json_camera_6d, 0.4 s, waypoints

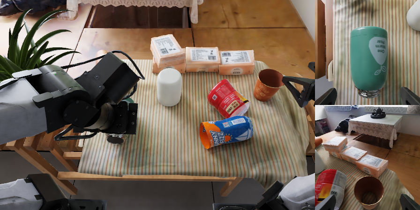R 353 -79 543, -47 -52 71, 87 -40 29, 92. L -111 36 540, 3 15 99, 100 3 -3, 90. Camera 562, -2 -59 -81
{"right": {"position": [0.353, -0.079, 0.543], "rotation": [-0.132, -0.753, -0.645, 0.871, -0.399, 0.287], "gripper": 0.092}, "left": {"position": [-0.111, 0.036, 0.540], "rotation": [0.033, -0.988, 0.148, 0.999, 0.029, -0.031], "gripper": 0.090}}

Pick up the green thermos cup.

{"right": {"position": [0.353, -0.079, 0.543], "rotation": [-0.132, -0.753, -0.645, 0.870, -0.399, 0.288], "gripper": 0.091}, "left": {"position": [-0.108, 0.047, 0.610], "rotation": [0.029, -0.988, 0.151, 0.999, 0.025, -0.031], "gripper": 0.092}}
